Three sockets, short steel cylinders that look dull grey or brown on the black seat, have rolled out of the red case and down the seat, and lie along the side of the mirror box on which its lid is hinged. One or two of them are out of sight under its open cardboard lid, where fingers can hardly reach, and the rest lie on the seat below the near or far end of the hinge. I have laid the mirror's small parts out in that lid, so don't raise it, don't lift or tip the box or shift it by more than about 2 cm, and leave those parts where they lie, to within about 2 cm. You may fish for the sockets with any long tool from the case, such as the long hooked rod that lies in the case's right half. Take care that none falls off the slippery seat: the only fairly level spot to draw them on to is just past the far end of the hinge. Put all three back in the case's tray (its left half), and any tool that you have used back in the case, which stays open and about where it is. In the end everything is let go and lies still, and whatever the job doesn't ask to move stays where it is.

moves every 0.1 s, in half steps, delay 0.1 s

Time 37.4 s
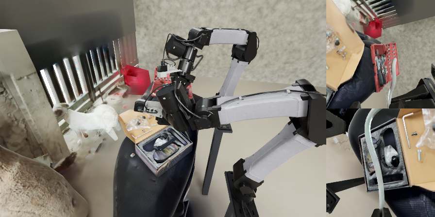C533 R512593414469584455455529585005 L498587393470526592518407533042

R492502489495498506496 L494482508503502513500
R491502491495500506496 L494486504502500510500
R491502491496500507496 L495490502501500507500
R490502493496500507496 L495492502
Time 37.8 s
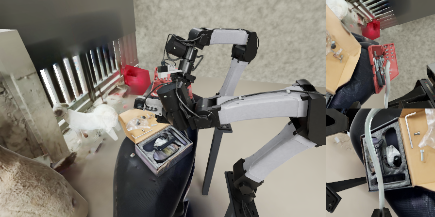C533 R512593413470584454455530584005 L498585394470524592522408531042

R490502493496498507496 L496494500
R490502493496498507496 L496494500
R490502493496498507496 L496494500
R490502493496498507496 L496494500
R490502493496498507496 L496494500
R490502493496498507496 L496494500
R490502493496498507496 L496494500
R490502493496498507496 L497496501
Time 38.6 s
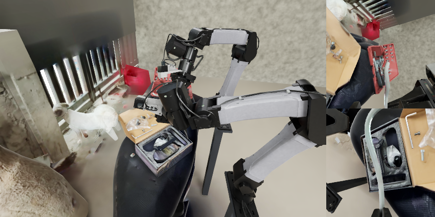C533 R512593413470583454455530584005 L497585394470524592523408531042

R489502495499500506496 L497496501
R491500496
R495498497
hold
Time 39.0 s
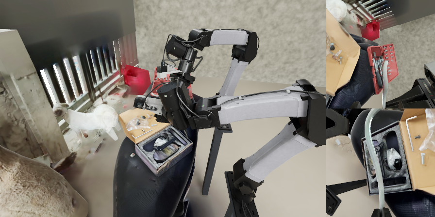C533 R511594412468582453455530584005 L497584394470524592524408531042

hold
hold
L493500514499500502495
L490500529499500502495
L487502536499498502494
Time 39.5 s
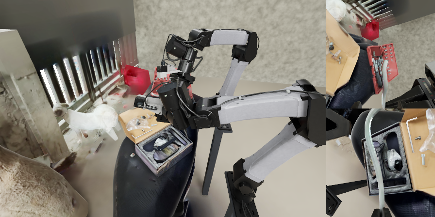C533 R511593412468582453454530584005 L498584395471523593525408531039

L478502531
L475498523500492500500
L476496513500490500500
L477494511500492500500
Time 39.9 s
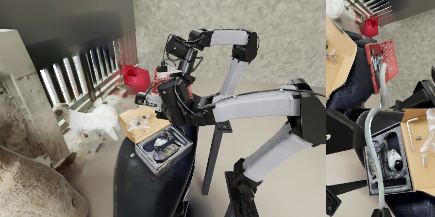C533 R511593412468582453454530583005 L498586401473524593525408531034

L477492511502492501500
L477494515500492500500
L479494516500492500500
L479494516500492500500
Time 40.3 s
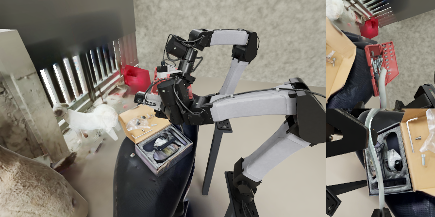C533 R511593412468582453454530584005 L497586403473524593525408531034

L480492508500492500500
L480492504500492500500
L480492499500492500500
L482492500500494500500
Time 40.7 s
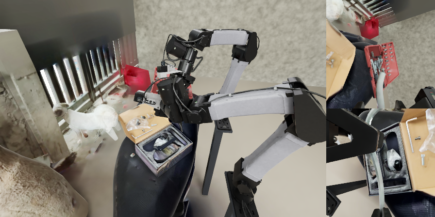C533 R511594412468582453454530584005 L497586404473524593525408531034

L482494500500494500500
L485494499500494500500
L485494499500494500500
L485494499500494500500
L485494499500494500500
L485494499500494500500
L485494499500494500500
L487496500500494500500
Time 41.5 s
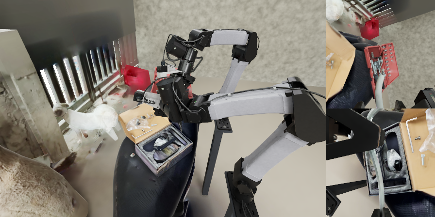C533 R511594412467582453454530584005 L496586405472524593525408531034

L489498499
L494500499
hold
hold
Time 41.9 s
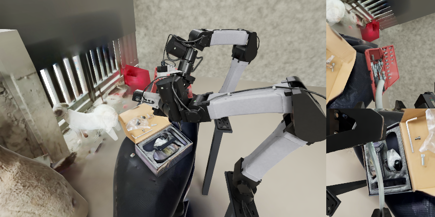C533 R511594412467582453454530584005 L495585404470524592525408532034

hold
L498498499500500500465
L498500499500500500465
L500500500500500500486
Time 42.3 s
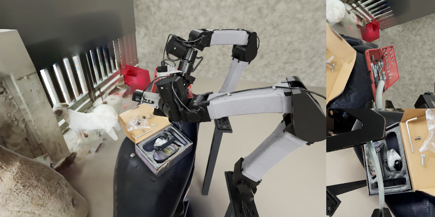C533 R511594412467582453454530584005 L495585404470524592524408531010

L498502499500500500494
L498502499500500500494
L500502500499500502494
L501502498
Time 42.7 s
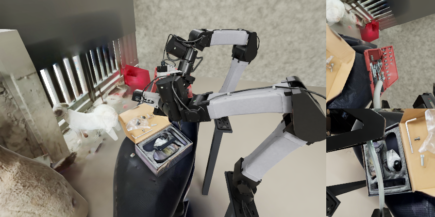C533 R511594412467582453454529584005 L494585405470524592524408531006

L501502498
L501502498
hold
hold
R500500500498500499518
R500500500498500499518
R500500500500500500514
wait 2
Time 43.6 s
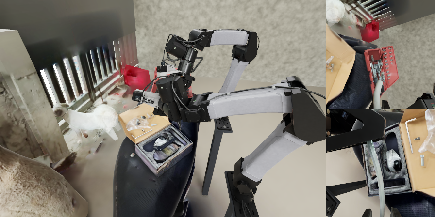C533 R511594412467582453454529584021 L494585405470524592525408531006

hold
R518494509
R536486518
R557494524512490508500
R574510527523482511500
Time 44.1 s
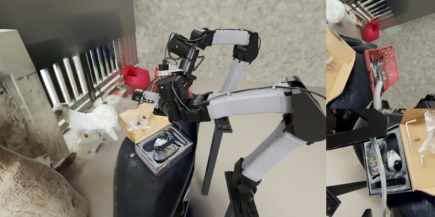C533 R512591413465581453453529584021 L494585405470524592525408531006

R559526525535474515500 L496510503498500490494
R537530520543472517500 L494516504494500481494
R514528520548472521500 L491522505491500473494
R509526522549472522500 L488526505489498468494
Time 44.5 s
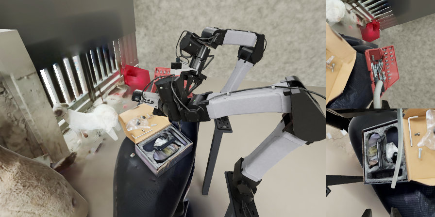C533 R521592414462582458442513580021 L494586405471525592523408532006

R510520525548472524500 L493528505488498465494
R508514524549470528500 L496534505487498463494
R505514522549470528500 L496534503486498460494
R499514520549470528500 L499534502487498458494
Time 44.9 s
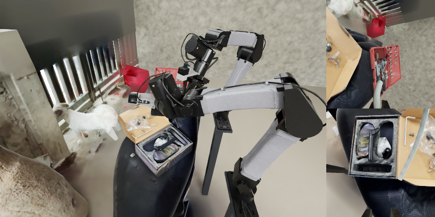C533 R523594415457585470430490571021 L492588406473532591513408537006

R493510514548472530505 L504534502487498458494
R490508511547472532505 L507534499488498456494
R487502509546472534500 L509534500486498455494
R485498508545474535500 L510534498486498455494
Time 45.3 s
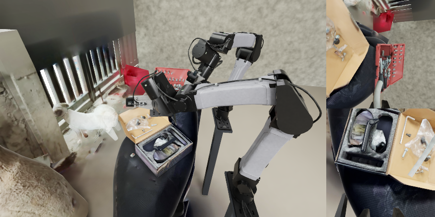C533 R525596416450585480422467554026 L491591406478541589500409542006

R485494508544474537500 L513532497486498455494
R488494507544474537500 L515534496486498455494
R486490506544474537500 L517532497486498455494
R484486505544474537500 L520532496486498455494
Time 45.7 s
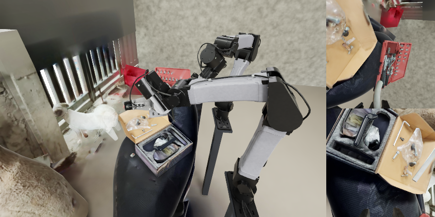C533 R526597416441580488422447533026 L490593406483548586487412546006

R482484505545474535500 L522530495487498454494
R482484505545474535500 L523530494487498454494
R484482505545474535500 L525528494487498454494
R487482505544474537500 L528526494485498453494
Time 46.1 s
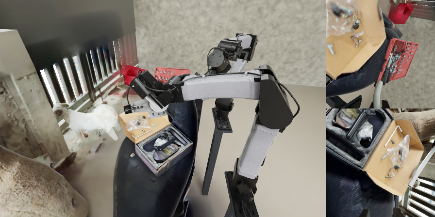C533 R526596415431572493428432509026 L490596406490554583475418551006

R487480503544474537505 L530524493485498453494
R487478503544474537505 L533524492485498453494
R484474501544476537500 L536524491486496451494
R481472502544476537500 L536524491484496450494
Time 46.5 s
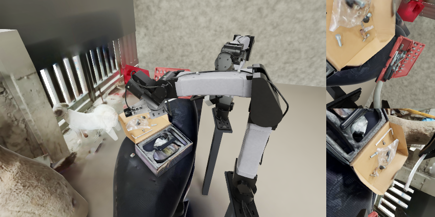C533 R526596415423564494437423486031 L491597406496559581466423554006

R481472502544474537500 L536522491484496450494
R481472502544474537500 L538520490484496450494
R483470498542474536500 L541518489484496450494
R482468496542472536500 L544516488484496450494
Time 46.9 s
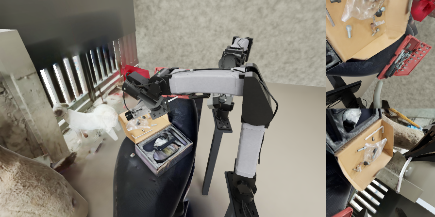C533 R525594415414551493456420460031 L493599405504564577454433558006

R484468492544472537500 L544514488484496450494
R484468492544472537500 L546514487484496447494
R486472493532482529500 L544512488486498455494
R487476494520490519500 L538512490489498463494
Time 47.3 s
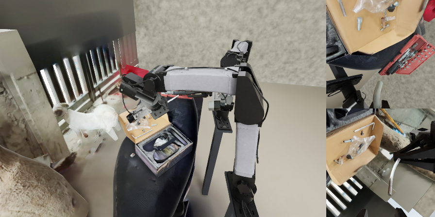C533 R524592415409540488475425439031 L494599405512567574446442561006

R490480497510498512500 L535510493493498470494
R491488500507502508500 L529506494494498472494
R493490501504504506500 L527506495494498475494
R492492503502504505500 L526506497496498476494
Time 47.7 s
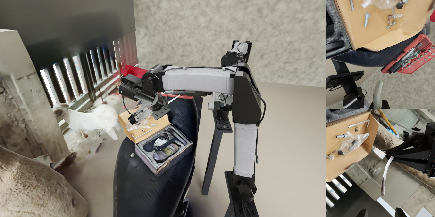C533 R523590414408537486481427434031 L495600404515567572443446562006

R493492501502504505500 L527506495496498476494
R493492501502504505500 L525506494496498476494
R494494504502504505500 L526508497496498476494
R494494504502504505500 L526506497496498476494
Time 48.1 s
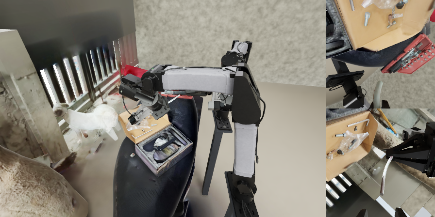C533 R523590414408536486482428434031 L495600404515567572443446562006

R494494504500504504500 L526506497495498478494
R494494504500504504500 L524506496495498478494
R494496504501504503500 L524506496495498478494
R494496504 L524506496495498478494
R495496502 L524506496495498478494
R495496502 L524506496495498478494
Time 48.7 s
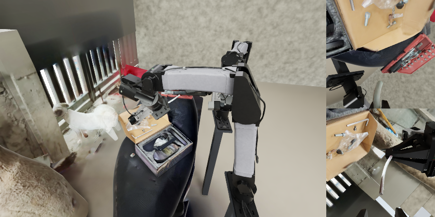C533 R523590414408536486482428433031 L496600404515568572443446562006

R495496502 L524506496497498479494
R494496504501504503500 L521504497498498481494
R495496502 L518500500500498487494
R495496502 L515500501501500489494
